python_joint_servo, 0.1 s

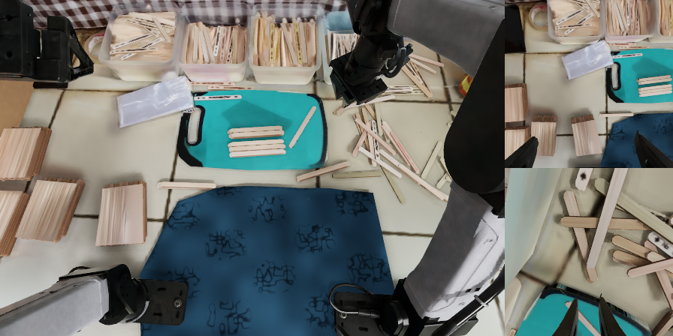R joints 9 122 95 -59 0 68, 419 -162 52, 7 2 -100, -85 -52 -7, 18. L joints 12 77 94 -82 6 11, 276 271 299, 45 0 -89, -1 -100 0, 92. Camera 53 2 555, 36 4 -93, 6 -100 -2
right.servo_j([0.159, 2.134, 1.657, -1.030, 0.002, 1.187])
right.gripper.move(0.018)
left.servo_j([0.203, 1.336, 1.640, -1.428, 0.101, 0.195])
left.gripper.move(0.092)

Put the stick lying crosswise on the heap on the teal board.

right.servo_j([0.110, 2.161, 1.717, -1.047, 0.026, 1.267])
right.gripper.move(0.019)
